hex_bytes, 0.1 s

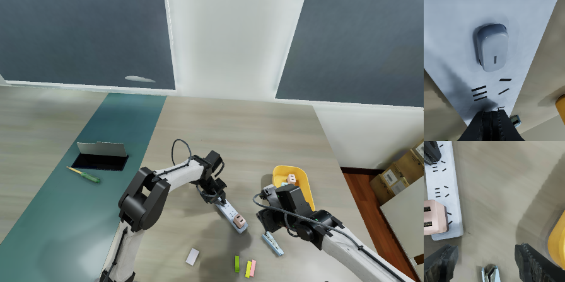R 213 707 321, -28 82 51, 89 1 46, 44. L 70 796 401, 52 82 -22, 76 -33 56, 0. Camera 838, 2 73 69, 100 -3 0

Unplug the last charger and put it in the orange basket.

7F376180B83B81D7A0745800800800800800800FFF
